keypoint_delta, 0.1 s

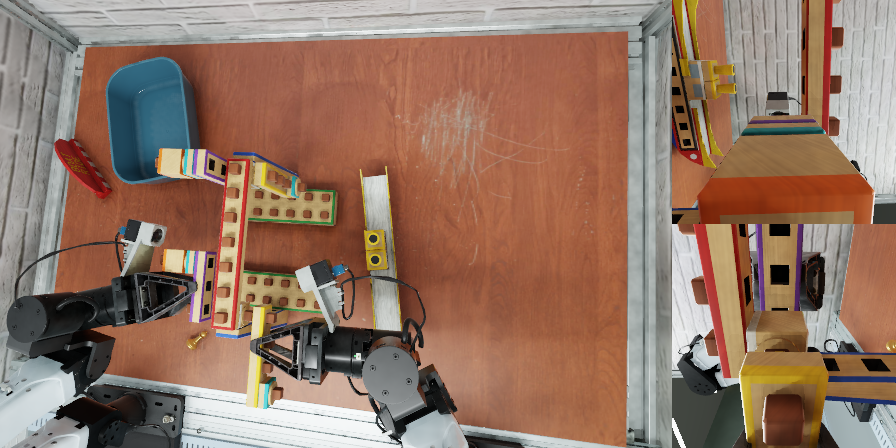R -179 491 -109, -100 0 5, 0 100 -1, 31. L -283 489 -38, 98 0 20, 0 -100 0, 31. Camera 696, -16 98 10, 99 17 0

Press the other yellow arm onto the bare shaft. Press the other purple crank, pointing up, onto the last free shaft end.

R501498500500529500500467501 L500500500500531500500469500
